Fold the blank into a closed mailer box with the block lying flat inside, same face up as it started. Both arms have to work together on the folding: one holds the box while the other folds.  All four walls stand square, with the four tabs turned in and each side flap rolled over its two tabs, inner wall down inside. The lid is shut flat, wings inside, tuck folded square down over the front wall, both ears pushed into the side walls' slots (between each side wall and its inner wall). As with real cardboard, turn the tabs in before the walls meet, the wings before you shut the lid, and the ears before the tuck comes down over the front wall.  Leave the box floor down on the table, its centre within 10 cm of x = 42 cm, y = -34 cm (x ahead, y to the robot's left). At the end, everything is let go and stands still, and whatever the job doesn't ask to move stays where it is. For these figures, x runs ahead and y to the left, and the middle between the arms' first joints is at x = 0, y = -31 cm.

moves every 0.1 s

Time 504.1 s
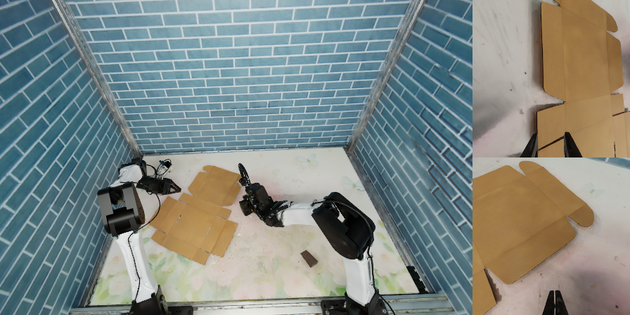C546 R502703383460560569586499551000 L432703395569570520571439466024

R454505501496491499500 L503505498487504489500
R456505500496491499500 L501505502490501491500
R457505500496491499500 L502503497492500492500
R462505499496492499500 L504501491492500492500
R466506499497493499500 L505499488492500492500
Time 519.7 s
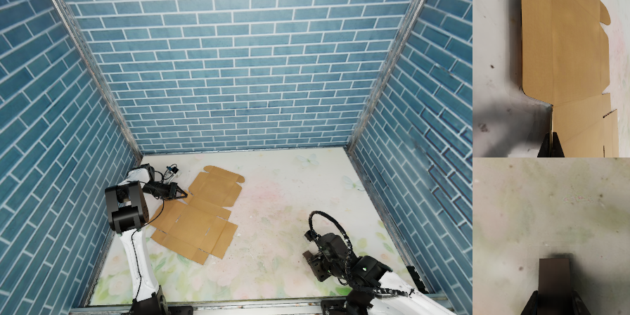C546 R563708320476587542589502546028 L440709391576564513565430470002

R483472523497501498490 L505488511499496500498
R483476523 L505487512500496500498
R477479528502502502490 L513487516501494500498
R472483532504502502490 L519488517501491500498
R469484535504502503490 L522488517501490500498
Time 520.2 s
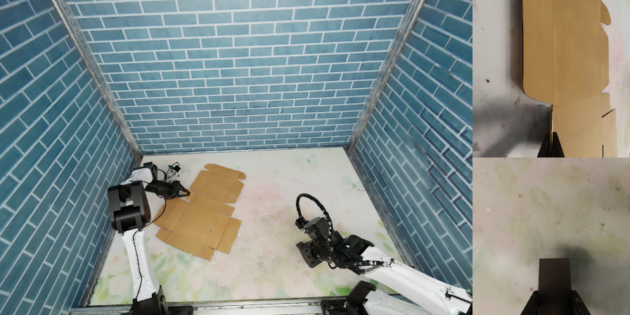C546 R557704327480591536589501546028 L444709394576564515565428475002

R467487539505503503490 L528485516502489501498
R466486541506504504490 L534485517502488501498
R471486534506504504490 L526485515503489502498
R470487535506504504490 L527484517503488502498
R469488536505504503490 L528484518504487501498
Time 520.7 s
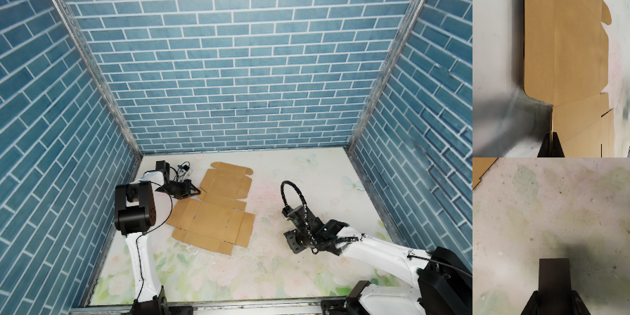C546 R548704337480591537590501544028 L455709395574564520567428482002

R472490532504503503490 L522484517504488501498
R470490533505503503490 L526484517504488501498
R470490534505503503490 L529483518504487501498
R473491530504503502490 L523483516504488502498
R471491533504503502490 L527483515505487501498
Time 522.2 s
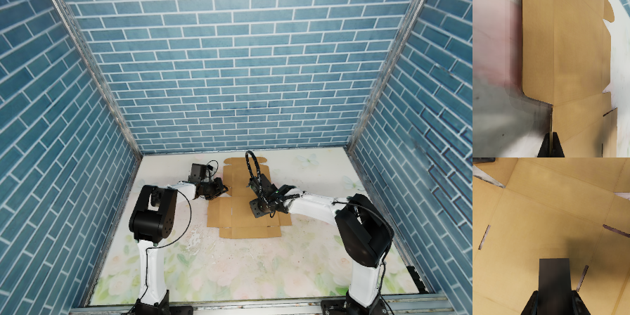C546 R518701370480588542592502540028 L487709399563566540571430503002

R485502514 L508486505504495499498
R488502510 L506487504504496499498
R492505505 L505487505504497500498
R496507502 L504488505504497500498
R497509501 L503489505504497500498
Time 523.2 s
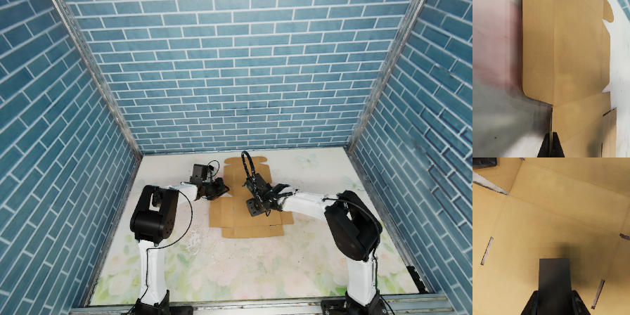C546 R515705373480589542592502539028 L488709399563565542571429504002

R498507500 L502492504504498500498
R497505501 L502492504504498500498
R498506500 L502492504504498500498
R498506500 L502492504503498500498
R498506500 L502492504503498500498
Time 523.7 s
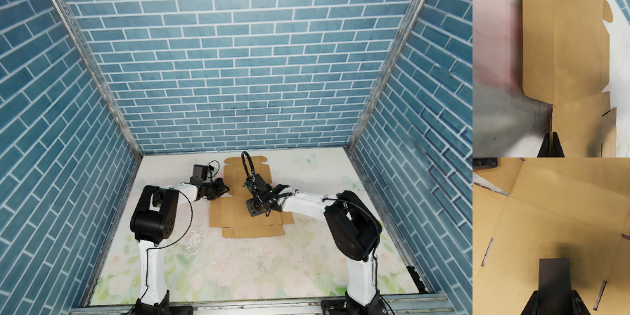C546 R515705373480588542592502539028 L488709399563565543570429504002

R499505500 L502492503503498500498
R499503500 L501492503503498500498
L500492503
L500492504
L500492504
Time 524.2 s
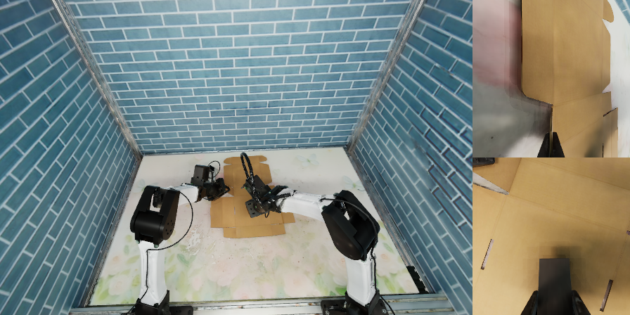C546 R515707373482589542592501538028 L489709399562565544571430505002

L500493504
L500493504
L500493503
L500493503
L500494503
L500496503
L500498502
hold
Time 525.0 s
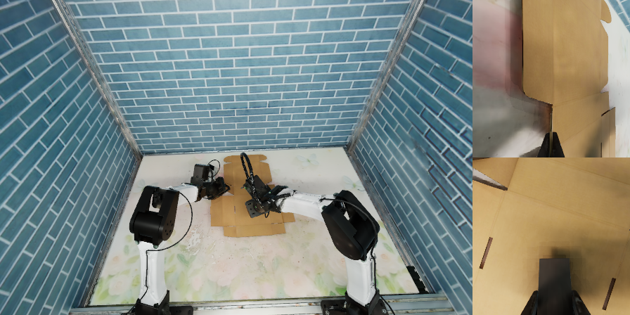C546 R515707372482589542592501538028 L489707400562564545571429504002

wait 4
R498501501 L501500501
R497502502 L501501501
R496505503 L501502501
R495505504500499501490 L501504501
R494505504 L500505500
R493505505 L500506500
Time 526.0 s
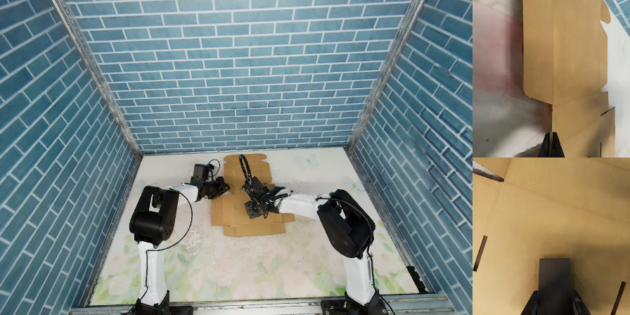C546 R515710373483589541592500538028 L489707400562564546571429503002

R494504504 L500507499
R495503502 L501507498
R497503500 L501507498
R498502499 L500508498
R499502499500499501527 L500508498
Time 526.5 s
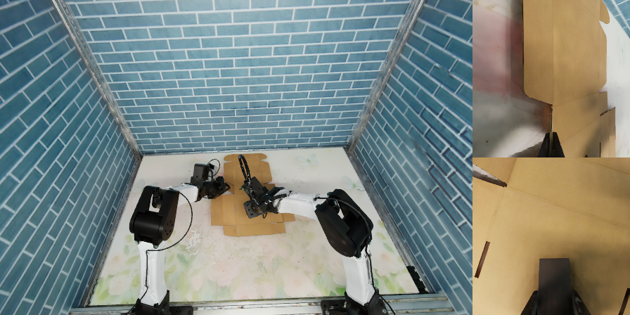C546 R513710374481589543592501538032 L489706400562563546570429503002

R499503499500499500527 L500508498
R499503498499499500518 L500508498
R500503497 L500508497
R501503498 L500508497
R501502498 L500508497
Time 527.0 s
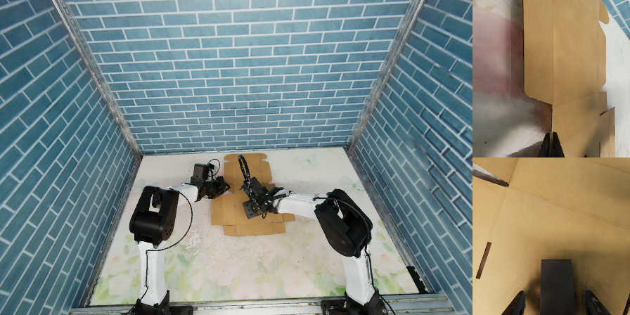C546 R513711374481588543592501538053 L489706401562563547570429502002

R503497495 L499508497
R506492493 L499508497
R506480493 L500506497
R505468494 L500504498
R497456502503493503500
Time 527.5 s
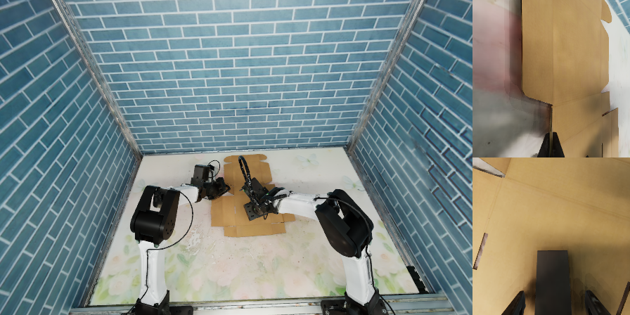C546 R514711372483590539592500539053 L489708400562564546570429503002

R487446512507486508500
R491452514510481511500
R499462511510478511500
R509472510511477511500
R510479507511476511500
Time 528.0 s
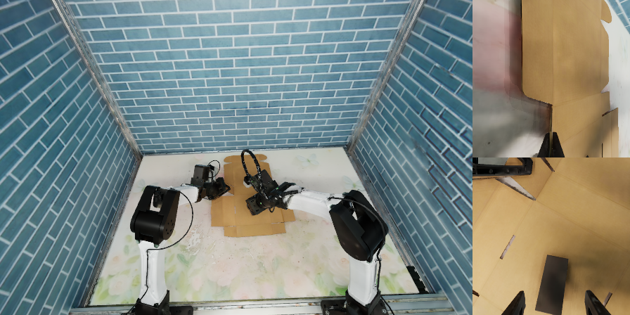C546 R515703374466586539581505558053 L489708400562564546570429503002

R506481507511474512500
R503478507512473513500
R502476508513473514500
R503477507514473514500
R502478507514473514460
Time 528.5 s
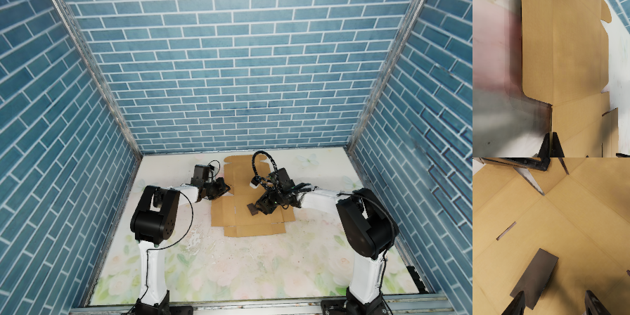C546 R520704377447578532561509579044 L489708400562564546570429503002

R501480506514473514460
R500484505513472514465
R500491502512472513485
R499501499510472512500
R497504499510472512500
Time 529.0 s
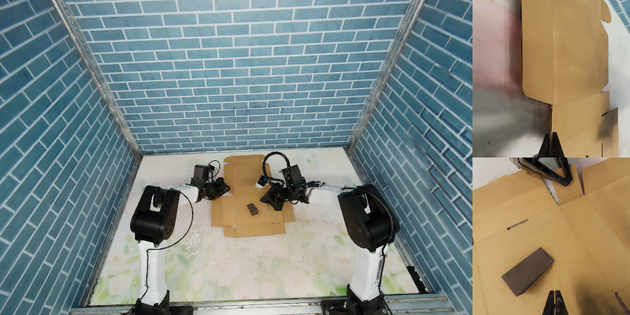C546 R523703379430568523537506593000 L489708400562564545570429503002

R497503505509479510500
R499500511507486509500
R499499509506492507500
R499501506504495505500
R498503503503497504500
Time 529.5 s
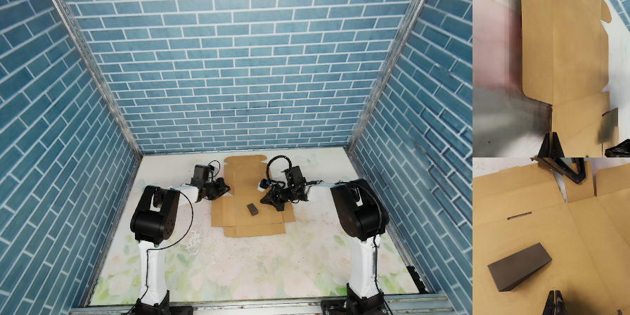C546 R523709381423562515522503598000 L489708400562564545570429503002

R499506502502498504500
R500508501501498504500
R501511499500498503500
R502511497499499503500
R503509496499499503500
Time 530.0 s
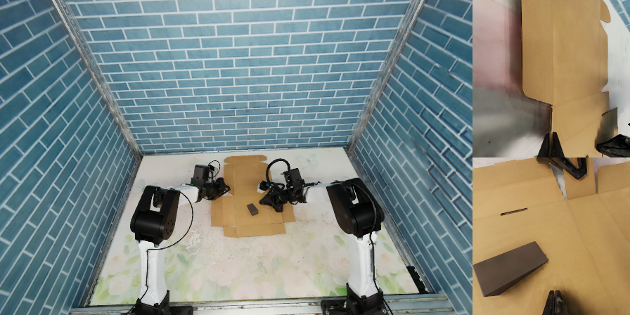C546 R522712382422560516520501598000 L489708400562564545570429503002

R503506496 L498498503505500506498
R503506496 L495497506510500511498
R504506495 L495494506514498516498
R504506495 L497490504518497519498
R504506495 L497489502520494522498
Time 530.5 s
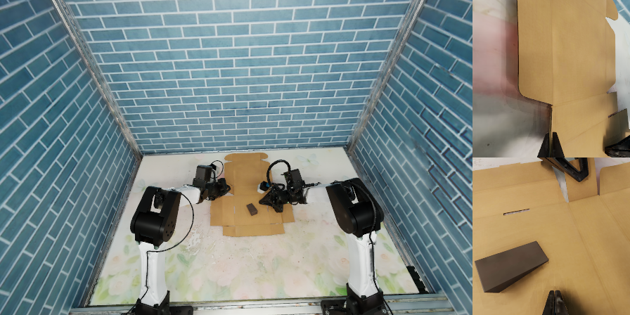C546 R522712382421559516520500598000 L489708400558565549576435496002

R504506495497500500500 L496488502521493523498
R503506495497500500500 L496488501520492522498
R503506495 L495487501520491521498
R502506496497500499500 L494487501520490521498
R502506496497500498500 L494487500521489520498
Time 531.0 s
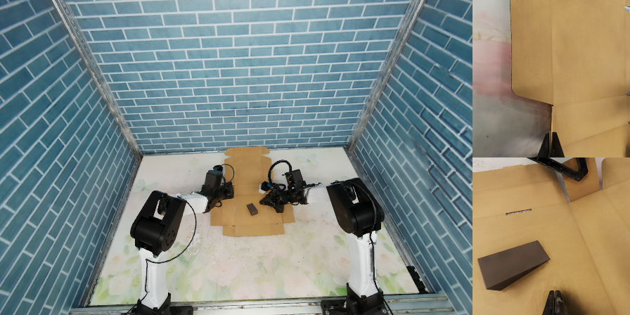C546 R523712382419557516519500598000 L491706399538564567591460487002

R502505496497500498500 L494486500521487520498
R501505497498500498500 L494486499521487519498
R501505498 L493486499521486518498
R501504498 L493485498521485517498
R501504498 L493485498521484517498
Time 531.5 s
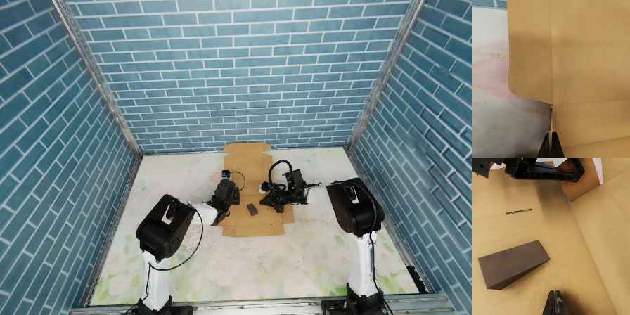C546 R523712382419557515519500598000 L493704396517554583598484491002

R501505499 L494486498522484516498
R501504499 L494487498522483515498
R502504499 L494486497523483515498
R502504500 L495488497519485511498
R502504500 L495490497515487508498
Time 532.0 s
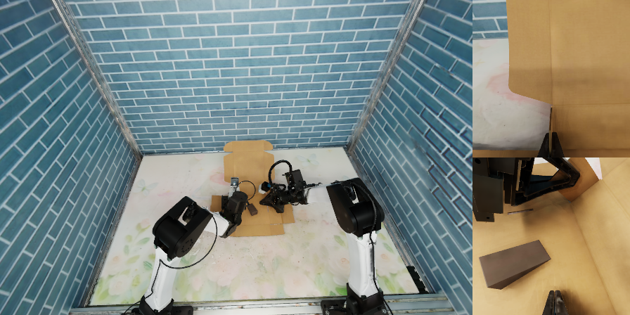C546 R523712381419557515519501598000 L495704394497537593600502502002

R502504500 L495492498511490505498
R502504500 L496493498509491503498
R502504499 L497495498507493502498
R501503499 L498498497505494501498
R501503499 L498498498504495500498
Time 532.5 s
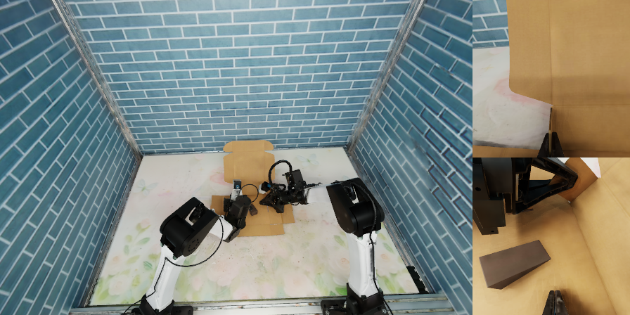C546 R523712381419557515519501598000 L495704394491530595600506507002

R501503499 L498498498503495500498
R502503499 L498498498502496499498
R502503500 L498498499502496499498
R502503499 L498498499502496499498
R501503499 L498498499502496499498
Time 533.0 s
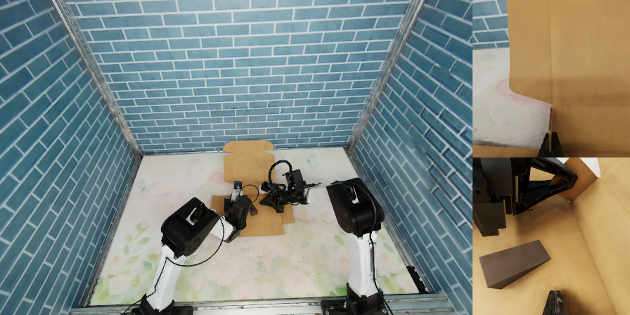C546 R523712381419557515518501598000 L495704394490529595599507508002

R501503499 L498498499502496499498
R501503499 L498498499502497499498
R502503500 L498498500
R502503500 L498498500
R502503500 L498498501
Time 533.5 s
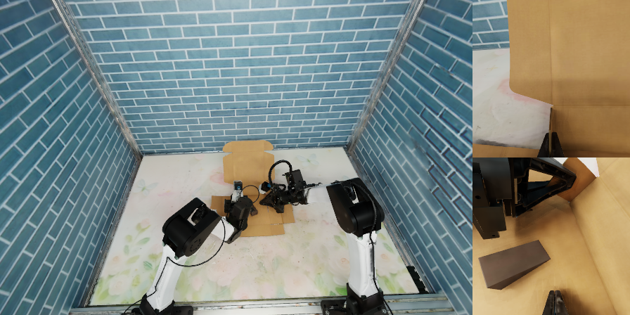C546 R523712381419557515518501598000 L495704393488528595599507510002

R501503500 L498498501
R501503500 L498498501
R502503500 L498498501
R502503500 L498498501
R502503500 L498498501
R501503500 L499498501
R502503500 L499498501
R502503500
R502503500
R501503500
R501503500 L500499500500500499514
R501503500 L500498500500500499507
R501503500
R502503500 L502503499498502502500
R502503500 L502504499497502503500
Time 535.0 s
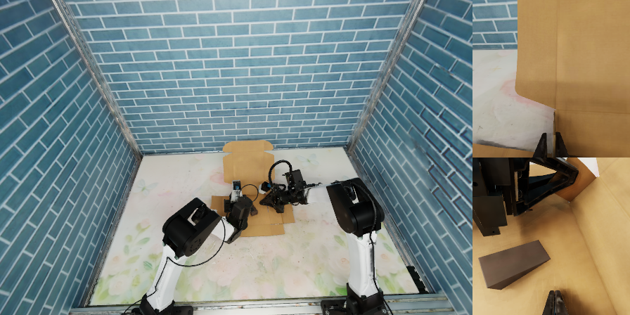C546 R523712381419557515518501598000 L494702393487526596599503513008

R502503500 L502504499497502503500
R501503500 L502504499497502503500
R502503500 L502503499498502503506
R502503500 L502502500498502502506
R502503500 L502500500
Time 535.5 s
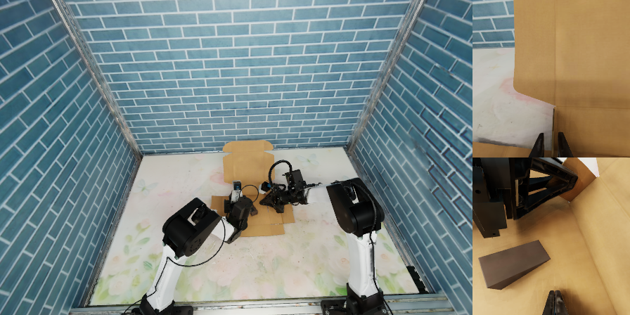C546 R523712381419557515518501598000 L494704393487528595599505512013

R501503500
R501503500 L502498500
R501503500 L501496501
R502503500 L499507497494500499500
R502503500 L496518493487500498500
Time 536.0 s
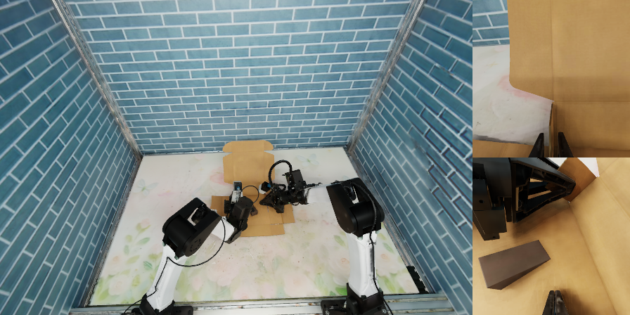C546 R523712381419557515518501598000 L495706392488532594599508510013

R502503500 L496515493482499497500
R501503500 L497506495479499495500
R501503500 L497498498478498494500
R501503500 L495497498476497495500
R502503500 L493503494474497497500
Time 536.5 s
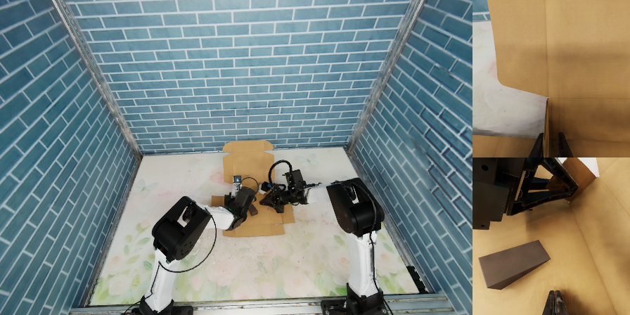C546 R523712381419557515518501598000 L496705393491553584600505508013

R502503500 L492509490472498498500
R502503500 L491511488471498499500
R502503500 L491509487471498499500
R501503500 L491506488472497498500
R501503500 L491509487471498499500
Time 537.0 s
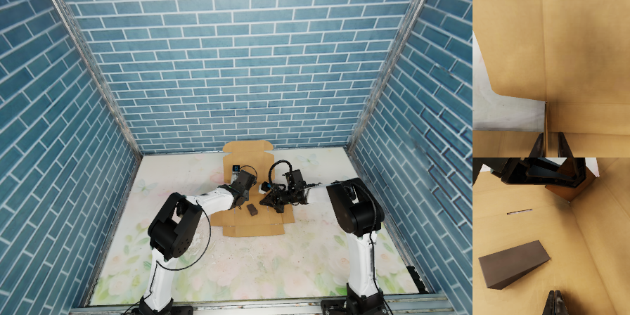C546 R523712381419557515518501598000 L496702394494575566600502507013

R501503500 L492510494477498500500
R502503500 L495513501482498502500
R502503500 L494519497487498504486
R502503500 L494522493490498504486
R502503500 L493521491492498503500
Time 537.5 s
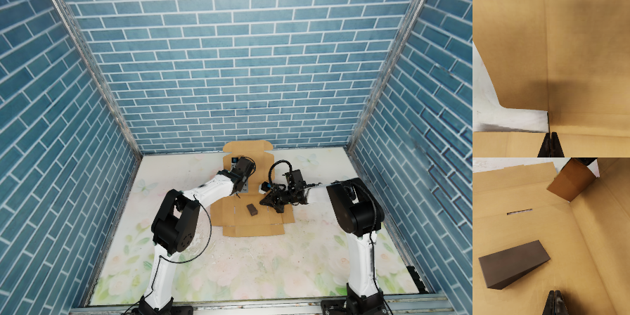C546 R523712381419557515518501598000 L496698397494582558600502508001

R501503500 L495522491493499502500
R501503500 L495522490493499503500
R501503500 L495522490493499503500
R502503500 L495522491493499503500
R502503500 L499514499501499503500
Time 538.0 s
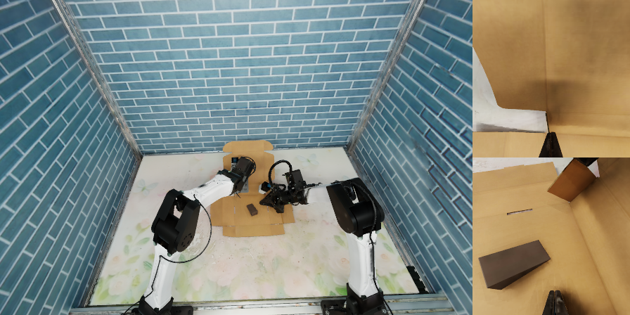C546 R523712381419557515518501598000 L496698397495582558600501508000

R502503500 L501506507509499503500
R502503500 L499504502517499504500
R501503500 L498502496522499504500
R501503500 L498499488525500504500
R502503500 L498497487526500504500
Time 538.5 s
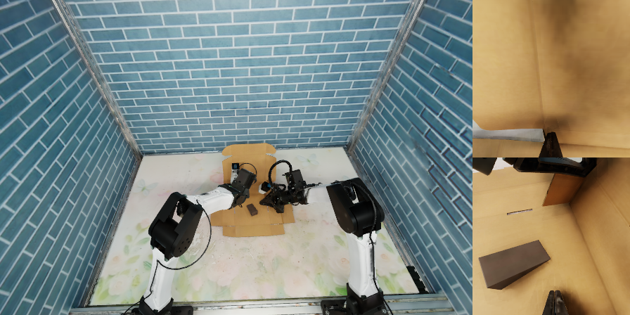C546 R523712381419557515518501598000 L496701396493570571599500510000

R502503500 L497494491527499504500
R502503500 L496494491527499503500
R501503500 L496494490527499503500
R501503500 L495494490527499503500
R501503500 L495502489523499503500
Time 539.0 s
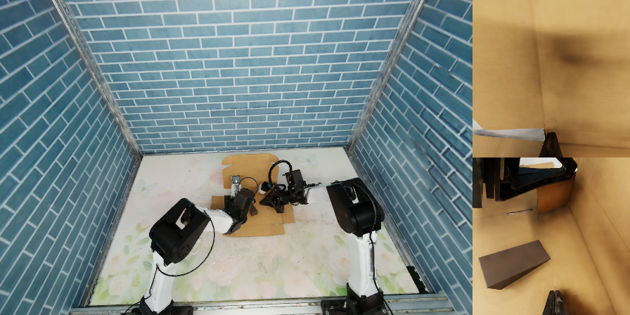C546 R523712381419557515518501598000 L496700392492543590599498510000

R502503500 L494510488519499503500
R502503500 L493514489512499503500
R502503500 L492519490506499504500
R502503500 L493518492501500505500
R502503500 L494518493498500506500
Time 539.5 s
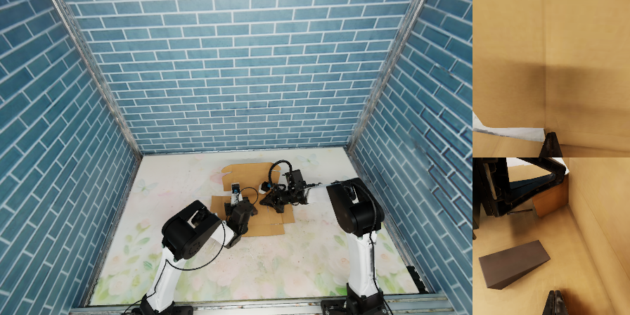C546 R523712381419557515518501598000 L496701390491523597599493511000

R501503500 L494518493496500507514
R501503500 L494518493495500507509
R501503500 L493518493495500507505
R502503500 L492519493495500507500
R502503500 L492518493495500507500
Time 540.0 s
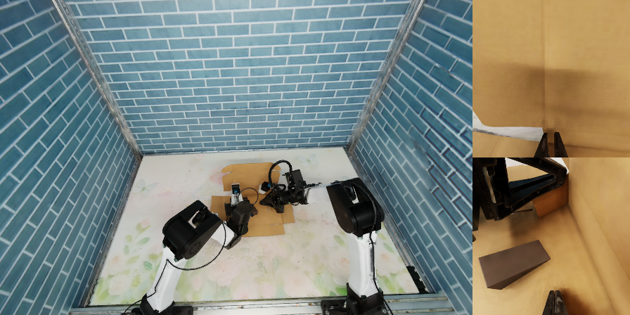C546 R523712381419557515518501598000 L497701389491522597599492511006

R502503500 L493518494495500507500
R502503500 L493518494495500507500
R501503500 L493518494495500507500
R501503500 L493518494495500507517
R501503500 L493518494495500507517
R502503500 L492519493494500508510
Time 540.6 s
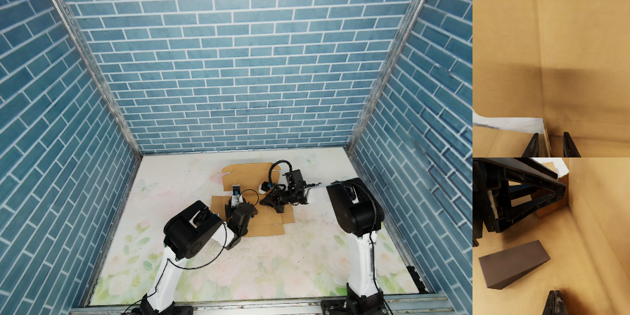C546 R523712381419557515518501598000 L496706388491528596599498510022

R502503500 L494508496497500505500
R502503500 L499488502503499499500
R502503500 L501482504505499497500
R502503500 L501487495500501495500
R501503500 L500491486495503493500
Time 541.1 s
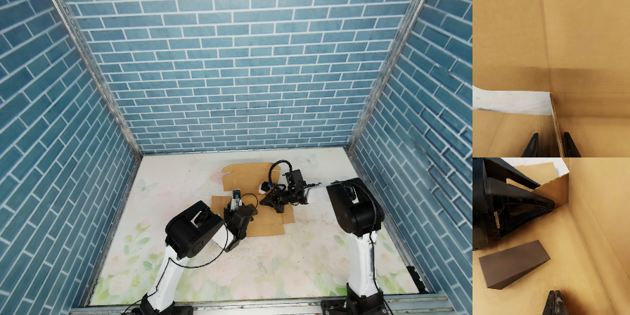C546 R523712381419557515518501598000 L494710386491532594600503509023

R501503500 L499487475491505491500
R501503500 L499483468488506489500
R502503500 L502483468486507484500
R502503500 L507485469484508480500
R502503500 L506495470482509478500
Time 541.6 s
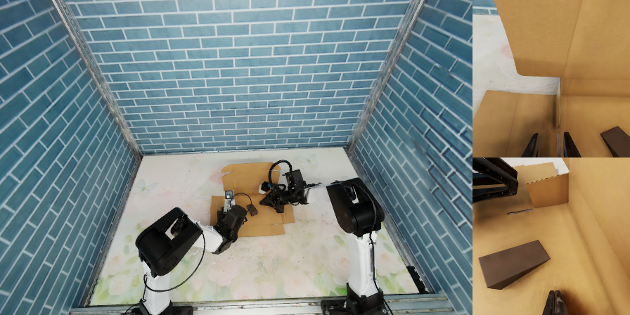C546 R523712381419557515518501598000 L492704375503546589599490502023

R502503500 L502502470481509478500
R501503500 L499506469480509478500
R501503500 L496505472480508478500
R501503500 L498502473481508477500
R502503500 L500499473481509476500
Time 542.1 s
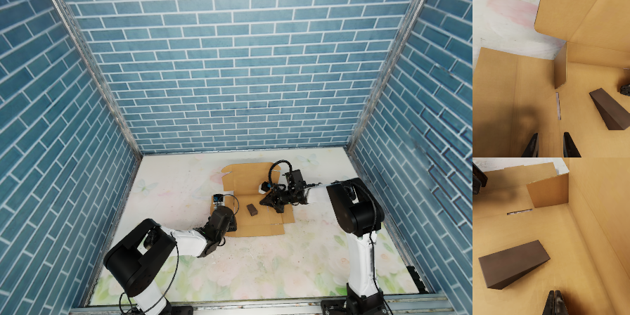C546 R523712381419557515518501598000 L489705365524562575594467497023

R502503500 L500499472481509476500
R502503500 L500498471481510476500
R501503500 L501498471481510476500
R501503500 L501497471481510476500
R501503500 L505496478486508481500
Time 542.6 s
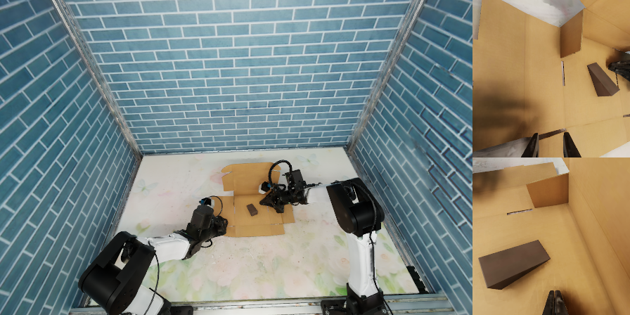C546 R523712381419557515518501598000 L485706356545568558583444500023

R502503500 L506495479488508483500
R502503500 L506494481489508484500
R502503500 L502494483490506485500
R501503500 L503493486492505487500
R501503500 L503493491495504490500
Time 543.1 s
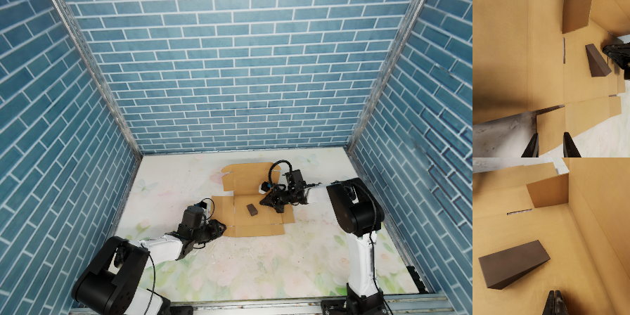C546 R523712381419557515518501598000 L484707350558567546575433503023

R501503500 L500493496497503493500
R502503500 L497493500499502495500
R502503500 L496493501500502496500
R502503500 L499493501501502497500
R501503500 L502493500501502497500
